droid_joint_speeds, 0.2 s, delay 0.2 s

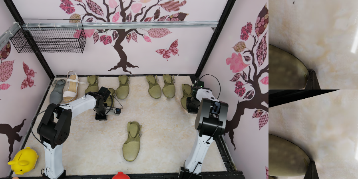R joints -17 119 86 -46 0 81, 408 -433 19, 16 -5 -99, -98 14 -17, 0. L joints -27 118 83 -47 1 64, 374 123 18, 14 -6 -99, -99 -1 -14, 0. Camera -124 -50 884, 64 -2 -77, -3 -100 1

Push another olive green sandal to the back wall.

[-0.04, 0.29, 0.39, 0.03, 0.03, 0.25, 1.00, 0.04, -0.04, -0.08, 0.04, -0.03, 0.61, 1.00]
